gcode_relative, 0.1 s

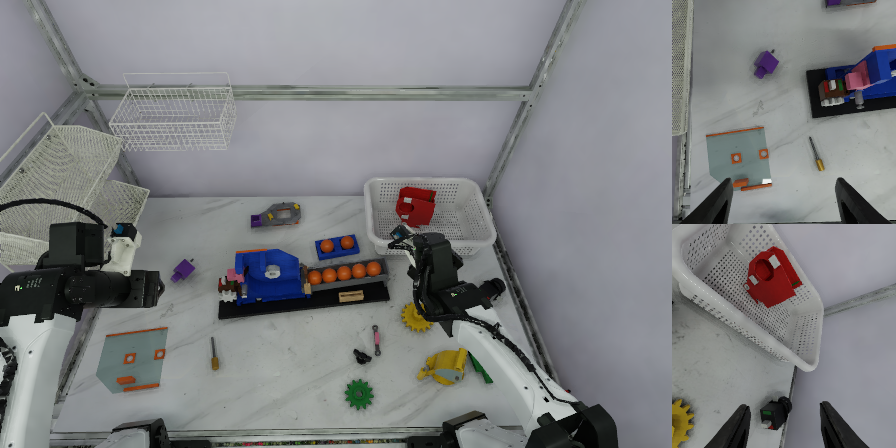R 363 -285 221, 81 -30 -50, 24 -62 75, 49. L 249 323 267, 51 -1 -86, -1 -100 0, 71. Camera -120 -41 891, 65 -2 -76, -2 -100 1

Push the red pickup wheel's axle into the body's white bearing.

T1 G91 G1 X-6.9 Y-10.7 Z-0.3 A0.8 B0.6 C-2.3 S50.4
T2 G91 G1 X0.0 Y0.0 Z0.0 A0.0 B0.0 C0.0 S71.0
